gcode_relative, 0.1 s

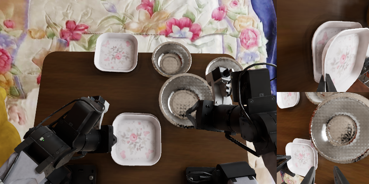R 170 -139 132, 24 41 -88, -2 -90 -43, 33. L 105 82 56, 7 -48 -87, 1 -87 49, 2. Camera 55 4 719, 28 1 -96, 2 -100 -1

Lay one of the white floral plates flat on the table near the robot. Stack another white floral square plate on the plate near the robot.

T1 G91 G1 X-0.3 Y0.0 Z-0.3 A0.0 B0.0 C0.0 S34.5
T2 G91 G1 X0.2 Y0.0 Z-1.9 A0.0 B0.0 C0.0 S0.0
